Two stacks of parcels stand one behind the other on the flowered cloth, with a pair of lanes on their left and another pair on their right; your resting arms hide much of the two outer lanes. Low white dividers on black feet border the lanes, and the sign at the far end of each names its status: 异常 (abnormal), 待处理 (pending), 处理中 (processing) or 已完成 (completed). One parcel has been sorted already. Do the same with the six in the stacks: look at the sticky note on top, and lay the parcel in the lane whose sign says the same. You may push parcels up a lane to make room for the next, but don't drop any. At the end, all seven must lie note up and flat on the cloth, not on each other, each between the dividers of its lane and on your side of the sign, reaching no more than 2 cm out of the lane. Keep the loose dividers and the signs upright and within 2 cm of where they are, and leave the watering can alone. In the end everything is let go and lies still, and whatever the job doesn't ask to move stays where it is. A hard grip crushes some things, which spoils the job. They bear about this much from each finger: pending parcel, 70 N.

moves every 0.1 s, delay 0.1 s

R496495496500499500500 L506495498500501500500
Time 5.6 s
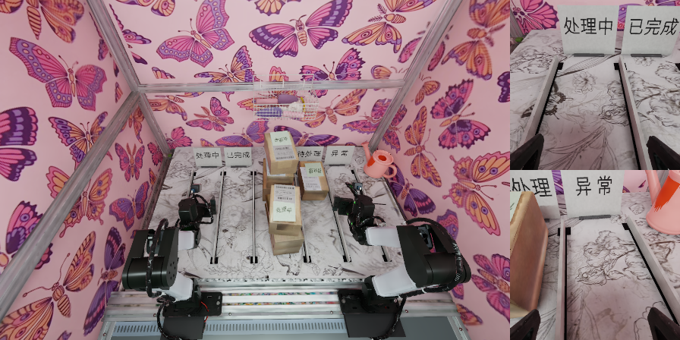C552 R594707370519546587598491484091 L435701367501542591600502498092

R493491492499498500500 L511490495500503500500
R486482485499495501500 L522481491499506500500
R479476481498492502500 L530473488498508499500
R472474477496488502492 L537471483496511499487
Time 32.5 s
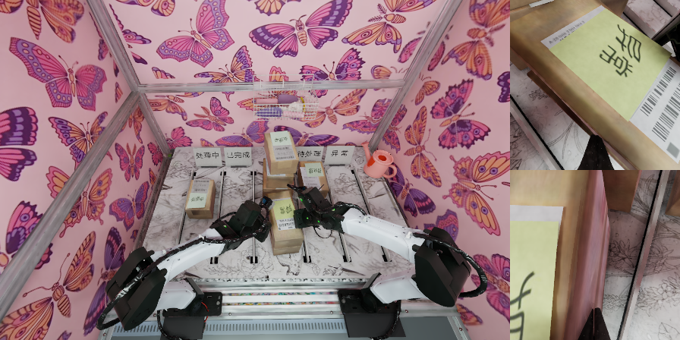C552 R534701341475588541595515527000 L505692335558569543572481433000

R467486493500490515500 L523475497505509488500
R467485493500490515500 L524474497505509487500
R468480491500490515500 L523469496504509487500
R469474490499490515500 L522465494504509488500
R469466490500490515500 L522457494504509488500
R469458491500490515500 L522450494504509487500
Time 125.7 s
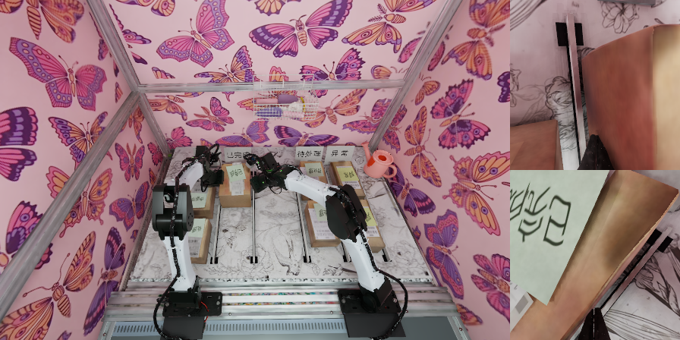C552 R490705385452578541575512566000 L452706391529591529596473489000

R514469502504500503500 L492481501502499502500
R522461495504500503500 L493469500503500502500
R530456491504500503500 L495458499503501502500
R537455487504501502514 L492449497504501502514
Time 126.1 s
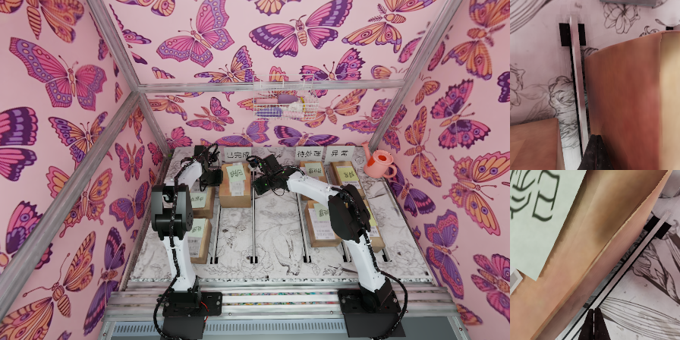C552 R495706382454580539575512565000 L450705391530591529595472489000

R538454487504502502510 L490444494504500503507
R534459489503501502507 L489447491503500503500
R535463488502502500534 L488451488502500504519
R537465486501503499535 L487455485501500505523
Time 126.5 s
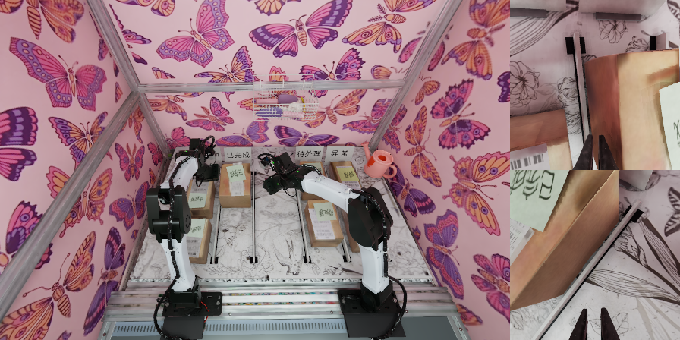C552 R506697377455580541577511562018 L448695392529590531596473487010

R541467483500504498520 L486456481501500506514
R533470487500504498500 L488461484501500505500
R534469488500505497536 L489460483502500506535
R537471486500506496536 L490460481502500506535
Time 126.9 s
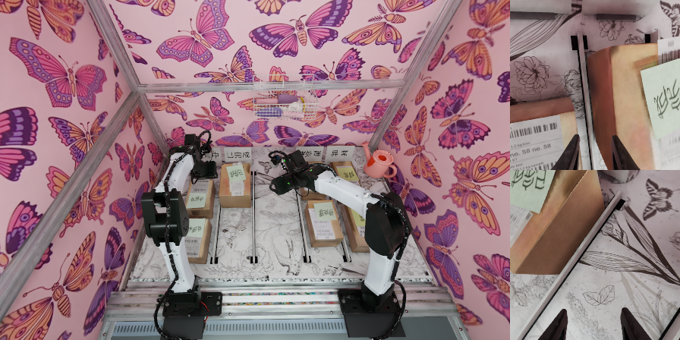C552 R515691373458581541580511559052 L446687389528591530596475487035

R543471482499508495520 L490458477502500507519
R538473486499507496500 L491461480503499506500
R538471487499508496511 L494461478503499507525
R540473485498509495511 L496464474502499507525
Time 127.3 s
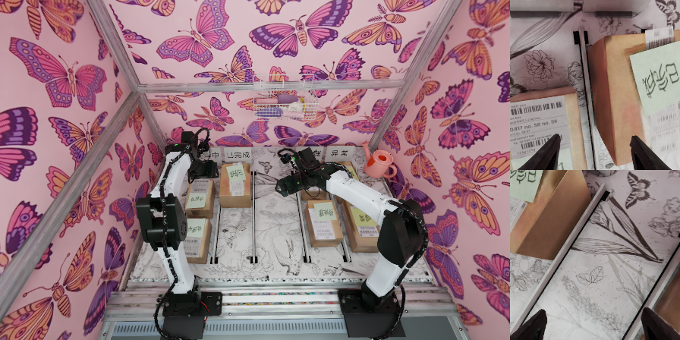C552 R525685369463583542583509555082 L445681384525592531597478486067

R545472482498511494506 L499465469501500507514
R547467481498511494500 L503465465501500508505
R548466480498512494500 L508467462500500508505
R544470482498511494500 L509472463500500507500
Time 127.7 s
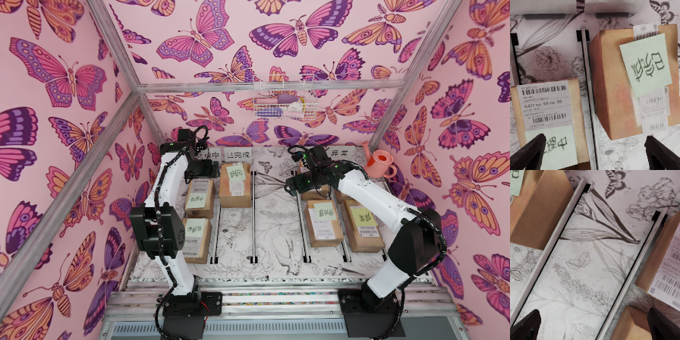C552 R535679365471586542588506547090 L445672378522592533597483485089

R544470482498511494500 L510473462500499507500
R545468481499510494500 L510474461500499507500
R546467480499511494500 L512473461501498507500
R546466479499510494500 L512473461501498507500
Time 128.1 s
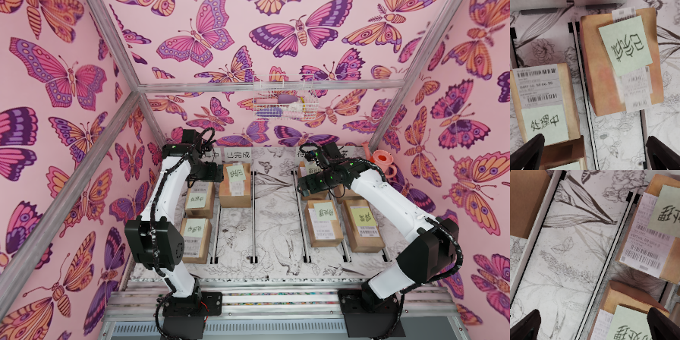C552 R547674360481589541592503538090 L451666370519592534597487481090

R543468480499510494500 L510476462501498507500
R539472482499508494500 L507479466501498506500
R533475483499507495500 L504483470501497506500
R528478485499506496500 L502485474501497506500
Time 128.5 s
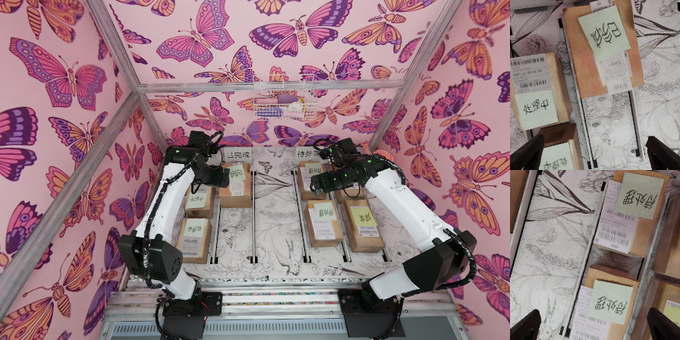C552 R557667356489591540595499530090 L457659361517592535597491478090

R521481488500504497500 L498489480501496505500
R519481489501503497500 L497490482501497505500
R517481490502503498500 L496490483501497505500
R517480491503503498500 L498489483502498505500
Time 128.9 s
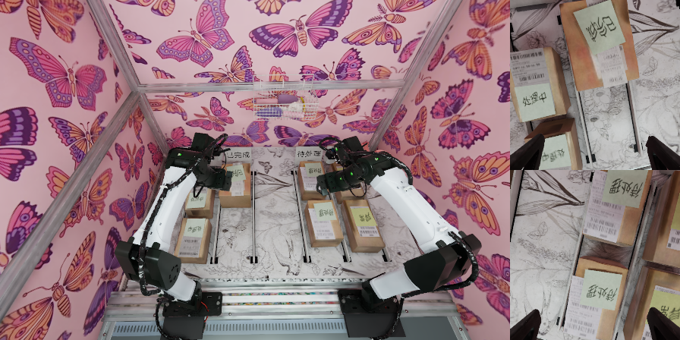C552 R562666354493593537596497527090 L459658358514592536597493478090

R517479491503503498500 L498488483502498505500
R516479491503503498500 L497488483502498504500
R516479492503503498500 L496489484502498504500
R516481492503503498500 L496489485502498504500
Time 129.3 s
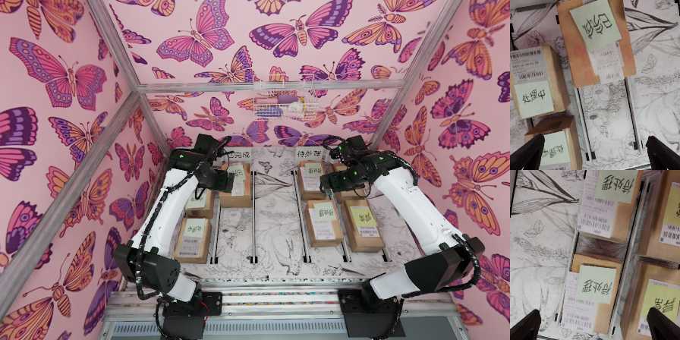C552 R564664353494593537597496525090 L461657356513592536597495477090

R513482493503502498500 L495490486502497504500
R511484493503501498500 L494491488502497504500
R509484494504501499500 L493492489502497503500
R508485495504501499500 L493493490501497503500
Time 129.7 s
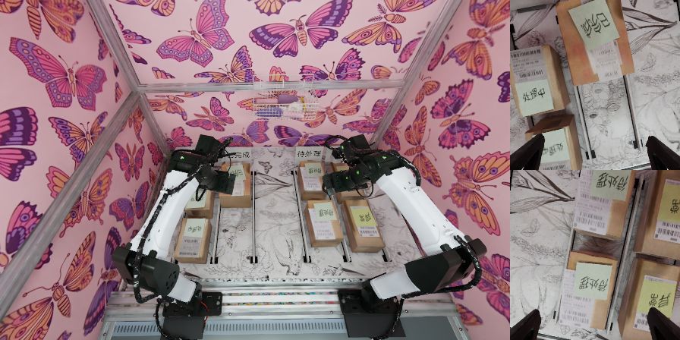C552 R566663352496593536597495523090 L462656354512592537597496477090

R508485495504501499500 L494492491501497503500
R508485496504501499500 L494492491502497503500
R507487496503501499500 L495492492502498502500
R504491498 L495493495
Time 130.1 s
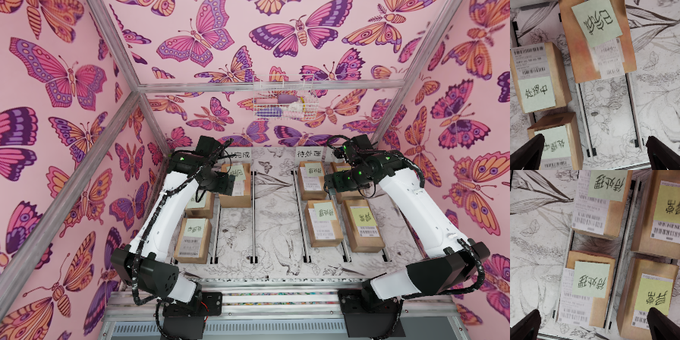C552 R567662351496593537597495522090 L461656353510592537597498478090

R502497499 L497498497
L499502500
R500502500 L500502501
R499502501 L501502502
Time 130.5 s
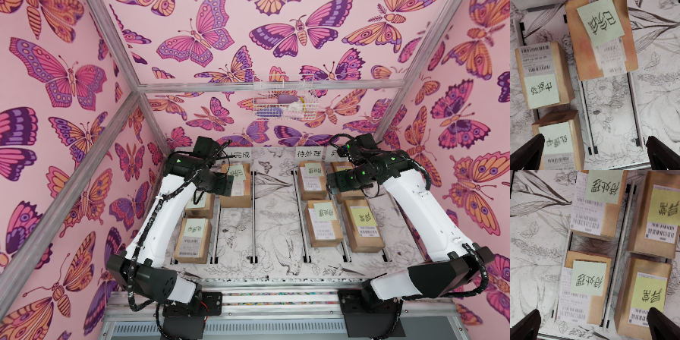C552 R568659351497592539597494522090 L460654351509592539598500479090

R499502501 L501502502
R499502501 L501502502
R499502501 L501502502
R499502501 L501502502
R499502501 L501502502
R499501501 L501501501
hold
R500502501
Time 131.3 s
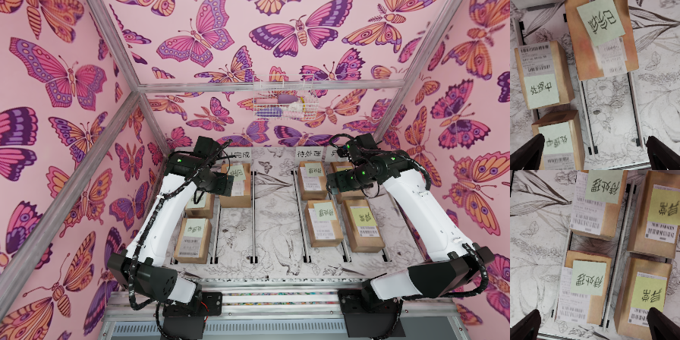C552 R568659351497592539597493522090 L460654352509592539598500479090

hold
hold
hold
hold
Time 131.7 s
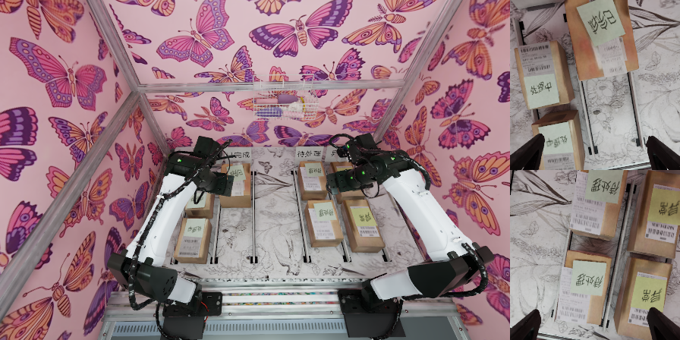C552 R568659351497592539597493522090 L460654352509592538598500479090

hold
hold
hold
hold
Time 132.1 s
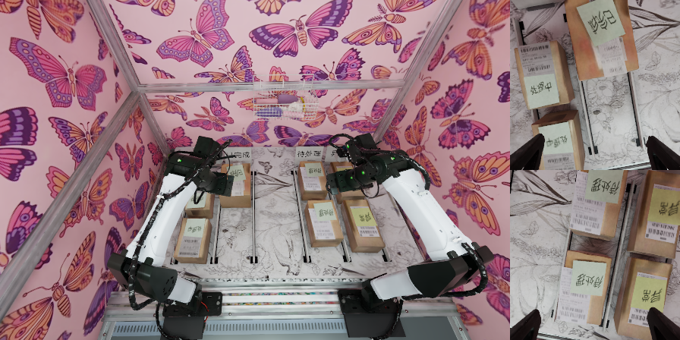C552 R568659351497592539597493522090 L460654352509592538598500479090

hold
hold
hold
hold
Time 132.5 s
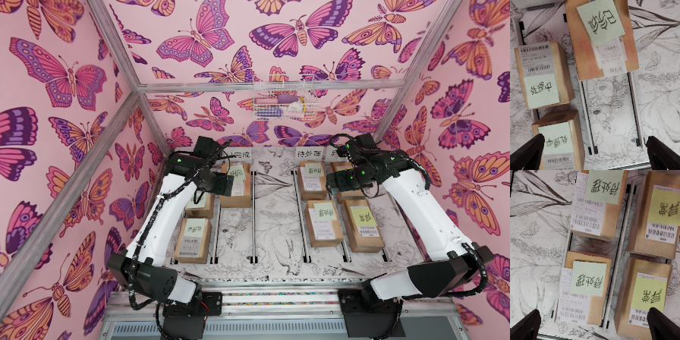C552 R568659351497592539597493522090 L460654352509592538598500479090

done
